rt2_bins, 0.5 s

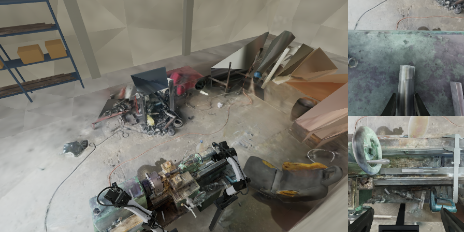R 273 -356 449, 47 1 -88, -1 -100 -1, 92. L 360 504 488, 57 -3 -82, -1 -100 2, 23. Camera -287 427 1765, 63 -38 -68, -51 -86 0

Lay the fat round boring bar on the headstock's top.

0 128 128 128 128 128 128 0 125 127 134 130 123 129 154
